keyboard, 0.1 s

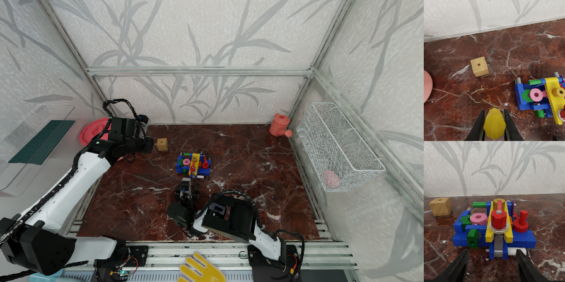R -106 714 340, 6 6 100, 100 2 -6, 56. L -272 550 448, 15 70 70, 98 -1 -21, 17. Camera 797, 0 77 64, 100 0 0

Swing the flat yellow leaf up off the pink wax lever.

L> f1 x5
